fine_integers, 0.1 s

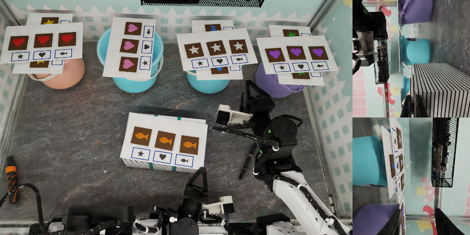R 382 -236 247, 98 22 -2, 2 0 100, 45. L 170 -112 122, 94 -33 0, 0 1 -100, 2. Camera 3 -1 873, 42 -4 -91, -1 -100 5
38200,-23614,24744,11115,13871,13588,4479,16984,-11201,12177,-10259,14606,-14493,235

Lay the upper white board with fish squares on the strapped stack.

38196,-23615,24728,11103,13857,13597,4402,17373,-11218,12290,-10206,14552,-14594,0
